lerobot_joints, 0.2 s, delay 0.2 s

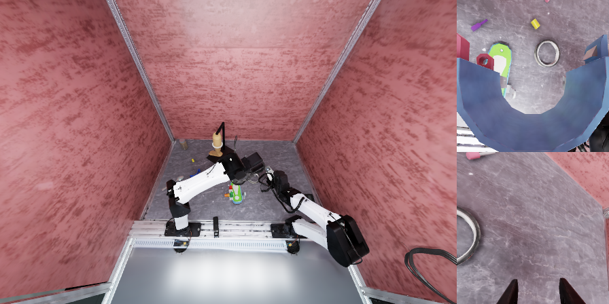R joints 21 62 23 3 20 -25, 312 -248 115, 84 -5 -54, 30 -79 54, 36. L joints -66 103 118 -83 -17 -86, 205 -30 283, 41 -20 -89, 33 -88 35, 14. Camera -130 52 873, 64 0 -77, 1 -100 1
{"right_j1.pos": 21.5, "right_j2.pos": 61.6, "right_j3.pos": 23.1, "right_j4.pos": 3.0, "right_j5.pos": 20.1, "right_j6.pos": -25.1, "right_grip.pos": 38, "left_j1.pos": -65.8, "left_j2.pos": 103.3, "left_j3.pos": 117.9, "left_j4.pos": -82.7, "left_j5.pos": -17.0, "left_j6.pos": -86.2, "left_grip.pos": 15}

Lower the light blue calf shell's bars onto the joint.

{"right_j1.pos": 19.7, "right_j2.pos": 61.7, "right_j3.pos": 25.3, "right_j4.pos": 0.6, "right_j5.pos": 19.2, "right_j6.pos": -19.6, "right_grip.pos": 39, "left_j1.pos": -74.2, "left_j2.pos": 108.0, "left_j3.pos": 114.7, "left_j4.pos": -87.4, "left_j5.pos": -24.9, "left_j6.pos": -85.5, "left_grip.pos": 0}
